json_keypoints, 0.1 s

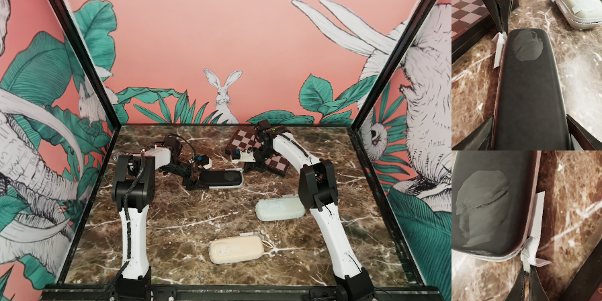R 472 -28 21, -5 50 -87, 99 13 2, 4. L 425 134 25, 0 -81 -58, -100 0 1, 77. Camera -133 55 895, 63 0 -78, 1 -100 0
{"right": {"points": [477.7, -88.1, 124.8, 460.2, -30.0, 20.6, 484.2, -26.9, 21.1]}, "left": {"points": [424.7, 231.0, 95.5, 376.2, 133.5, 25.6, 473.0, 133.8, 25.0]}}

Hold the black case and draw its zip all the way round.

{"right": {"points": [477.2, -79.4, 123.2, 458.6, -16.9, 21.9, 478.5, -14.6, 21.7]}, "left": {"points": [424.2, 230.9, 95.7, 381.3, 133.7, 26.1, 464.6, 133.6, 24.7]}}
